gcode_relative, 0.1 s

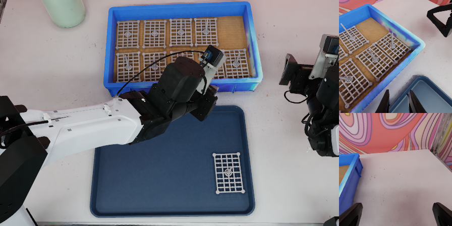R 418 -313 103, 95 -11 -30, -12 -99 -3, 96. L 343 -69 105, 59 -56 -59, -68 -73 1, 28. Camera -2 1 725, 41 3 -91, 1 -100 -3

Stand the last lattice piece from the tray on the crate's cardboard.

T2 G91 G1 X-14.6 Y-1.9 Z-3.3 A-0.5 B-0.3 C0.0 S29.0
